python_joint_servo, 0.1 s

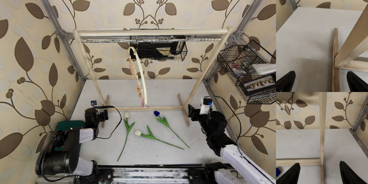R joints 8 53 21 17 6 3, 334 -276 195, 97 2 -25, 2 -100 -2, 71. L joints 4 87 22 34 -4 -1, 371 344 65, 84 13 -53, 15 -99 -2, 93. Camera -58 63 802, 64 1 -77, 1 -100 0
right.servo_j([0.141, 0.924, 0.373, 0.291, 0.109, 0.045])
right.gripper.move(0.071)
left.servo_j([0.064, 1.522, 0.389, 0.587, -0.075, -0.015])
left.gripper.move(0.093)

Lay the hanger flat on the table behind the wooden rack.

right.servo_j([0.207, 0.796, 0.563, -0.084, -0.053, 0.156])
right.gripper.move(0.064)
